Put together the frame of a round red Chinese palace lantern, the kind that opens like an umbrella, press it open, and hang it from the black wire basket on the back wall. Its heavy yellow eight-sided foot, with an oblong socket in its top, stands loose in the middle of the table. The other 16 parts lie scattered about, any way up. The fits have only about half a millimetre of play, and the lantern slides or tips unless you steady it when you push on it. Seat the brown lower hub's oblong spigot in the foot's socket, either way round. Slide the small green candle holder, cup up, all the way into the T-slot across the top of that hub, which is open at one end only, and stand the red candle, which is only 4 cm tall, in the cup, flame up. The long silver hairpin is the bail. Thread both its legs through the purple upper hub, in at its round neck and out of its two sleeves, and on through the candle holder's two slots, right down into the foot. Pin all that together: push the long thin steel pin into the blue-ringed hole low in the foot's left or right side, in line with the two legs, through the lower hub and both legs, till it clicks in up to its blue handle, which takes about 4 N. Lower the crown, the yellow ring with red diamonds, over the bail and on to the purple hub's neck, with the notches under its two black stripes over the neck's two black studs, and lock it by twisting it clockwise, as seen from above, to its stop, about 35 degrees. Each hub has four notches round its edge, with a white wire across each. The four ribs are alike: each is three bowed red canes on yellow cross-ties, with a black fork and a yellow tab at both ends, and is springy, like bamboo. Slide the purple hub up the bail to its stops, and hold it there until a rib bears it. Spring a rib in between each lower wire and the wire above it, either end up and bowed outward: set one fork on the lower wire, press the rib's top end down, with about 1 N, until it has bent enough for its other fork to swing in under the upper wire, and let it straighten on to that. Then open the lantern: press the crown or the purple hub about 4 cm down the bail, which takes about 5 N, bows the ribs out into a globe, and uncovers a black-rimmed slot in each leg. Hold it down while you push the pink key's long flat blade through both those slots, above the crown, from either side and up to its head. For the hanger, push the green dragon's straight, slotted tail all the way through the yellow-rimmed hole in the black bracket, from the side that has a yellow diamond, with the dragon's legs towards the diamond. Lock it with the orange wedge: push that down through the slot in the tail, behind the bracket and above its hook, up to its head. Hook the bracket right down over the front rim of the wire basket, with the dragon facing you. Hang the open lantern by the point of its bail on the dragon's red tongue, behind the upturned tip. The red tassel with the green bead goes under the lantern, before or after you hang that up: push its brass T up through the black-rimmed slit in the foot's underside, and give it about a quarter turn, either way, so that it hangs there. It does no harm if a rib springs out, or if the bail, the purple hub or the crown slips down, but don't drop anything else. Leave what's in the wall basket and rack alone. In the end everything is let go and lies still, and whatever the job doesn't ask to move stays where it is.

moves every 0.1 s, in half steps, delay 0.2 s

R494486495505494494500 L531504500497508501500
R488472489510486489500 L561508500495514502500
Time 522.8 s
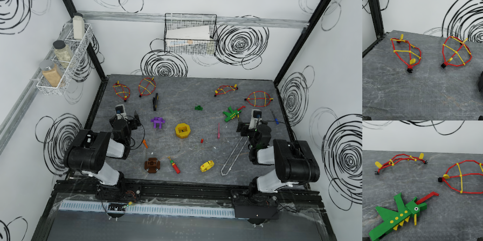C557 R589706393502526597600498498090 L433705400484521596598494517090

R482456486514480482500 L585512501494520503500
R484456492515482485500 L562510503494514503500
R482460491515482483500 L557508507494510503500
R478470486512480481500 L563506508494512503500
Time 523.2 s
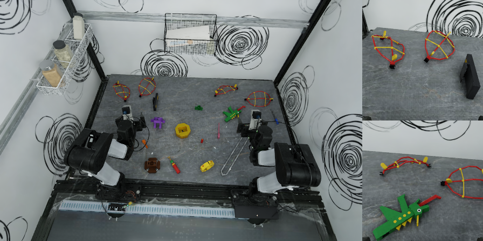C557 R588702392497521598600493504090 L444707399495524597600496506090

R475462483516476479500 L582508507494516503500
R480460490517480484500 L560508506495512502500
R480466490515480483500 L555508506494510503500
R477472488516478481500 L562508507494512503500
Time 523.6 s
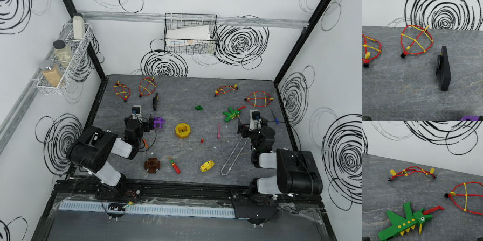C557 R585698390490516598598485512090 L456708399504527596600498497090

R474464484520476479500 L582508507494516503500
R480464487518480482500 L563508505495512502500
R478460486520480483500 L559510504494510503500
R476462485521478482500 L563510505494512503500
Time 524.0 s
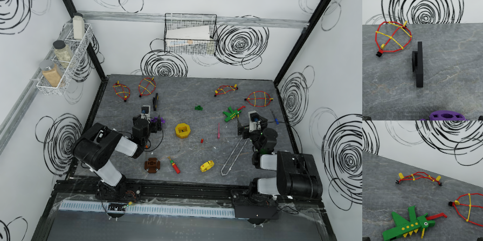C557 R583696389482513597595477521090 L467709399512530595599499487090

R473466484522476480500 L582510507493516505500
R478470486520480483500 L563508504494512503500
R478470486521478482500 L562510503494512503500
R477470484522478480500 L566512503494514503500
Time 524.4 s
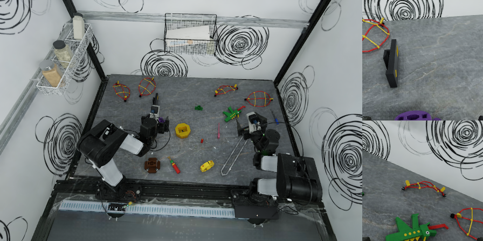C557 R580693387474509596591469528090 L478711399520533592598501479090

R473474482523476478500 L586514504491518504500
R476482485517480484500 L565508505494514503500
R476484485517480484500 L566508503494514503500
R477484484518478482500 L572514501491516504500
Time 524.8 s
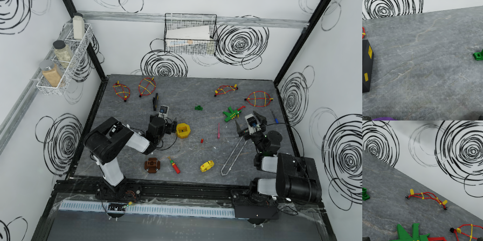C557 R578691385465503594585459533090 L489712400527536590596502471090

R476484481520476479500 L592516500491522504500
R481486485515480483500 L571512498494518503500
R477488484516480481500 L568514499492518503500
R475490483519478481500 L573516497491518504500
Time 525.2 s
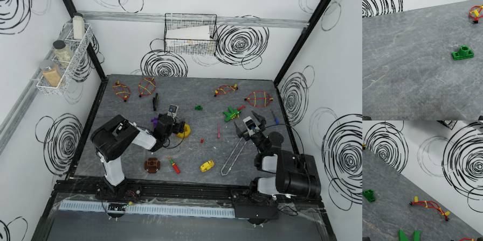C557 R575689383457500590578451538090 L500713400534539586593502463090

R474492480520476479500 L592514500491522504500
R481492484515482483500 L572510497493518505500
R478488482518480482500 L570514496493520505500
R478490482518478482500 L574518496492520507500
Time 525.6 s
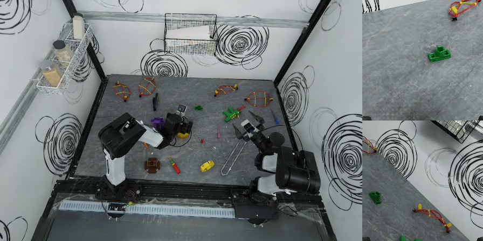C557 R572689381448498586570442541090 L511715400541542581589501455090

R477492479519476481500 L591520498492524507500
R483494485515482483500 L573516495492520507500
R479492484516480481500 L572516492492520507460
R479494484516478481500 L575518494492522507460
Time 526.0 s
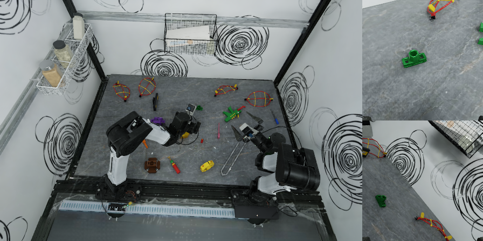C557 R570688379440497580562434543090 L522716400547545576585501447090

R479496484519476481500 L592520496491526509468
R485494490515482483500 L570518491494520508489
R484494492518482482500 L569518488494522508494
R483492489521480482500 L575520489493522510500
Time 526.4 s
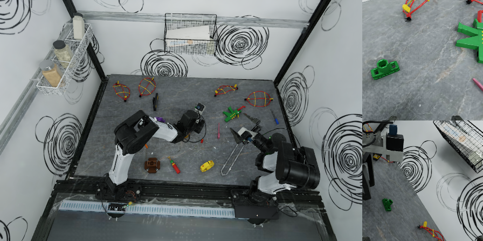C557 R567689376432497574552428545090 L534718401553548570580500440040

R481496488522478480500 L593520494491526509500
R486496493517482484500 L570518491494520508500
R485500490518482482500 L567520488494522508500
R481504488518478482500 L572524488491524509500
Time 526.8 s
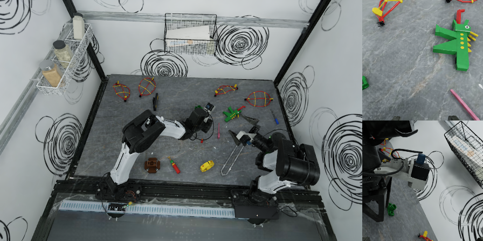C557 R564689374425497567542421544090 L545718401559550564574500432040

R480508487517476480500 L588524491491526509500
R482506491513482484500 L569520488494522508500
R480516487516478481460 L538520484494516508500
R476524481519472476460 L515520485496510507500
